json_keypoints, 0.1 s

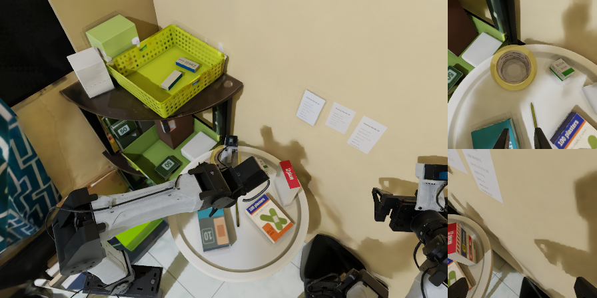R 188 -347 394, 83 2 -55, 2 -100 0, 95. L 277 32 271, 68 -2 -73, -5 -100 -1, 24. Camera -83 31 960, 53 3 -84, 7 -100 1
{"right": {"points": [88.1, -350.1, 459.9, 186.9, -290.1, 394.0, 189.6, -404.7, 393.5]}, "left": {"points": [195.2, 34.8, 359.1, 275.7, 10.1, 270.8, 277.7, 54.2, 271.4]}}

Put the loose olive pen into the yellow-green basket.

{"right": {"points": [88.1, -350.0, 459.9, 186.8, -290.0, 394.1, 189.6, -404.6, 393.6]}, "left": {"points": [169.1, 3.1, 292.3, 250.8, -7.6, 202.5, 246.1, 35.5, 203.5]}}
